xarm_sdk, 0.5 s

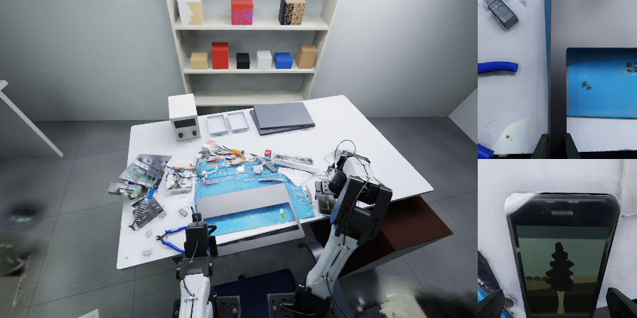R 362 -338 26, -1 1 -100, -21 -98 -1, 91. L 206 174 27, 54 10 -83, 17 -98 0, 16. Camera -42 64 806, 63 -4 -78, -4 -100 2
right.set_servo_cartesian([362.5, -338.2, 26.2, -179.7, 0.9, -12.0])
right.set_gripper_position(842)
left.set_servo_cartesian([206.0, 174.0, 26.9, -179.8, -33.6, 9.9])
left.set_gripper_position(148)

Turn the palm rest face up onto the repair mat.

right.set_servo_cartesian([363.7, -341.9, 12.4, -180.0, -0.4, -12.5])
right.set_gripper_position(847)
left.set_servo_cartesian([205.6, 174.9, 18.7, -180.0, -33.3, 10.2])
left.set_gripper_position(0)
